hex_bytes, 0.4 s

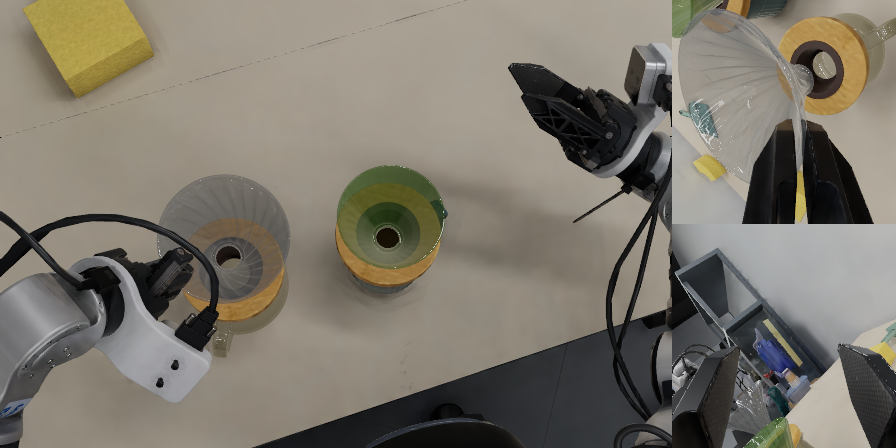R 162 701 314, -84 -42 34, -3 66 75, 55. L -127 725 154, 41 83 38, -62 56 -55, 4. Camera 925, 0 96 27, 100 0 0

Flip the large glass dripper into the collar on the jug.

80080080080080080057D7F28628748248497E2FFF
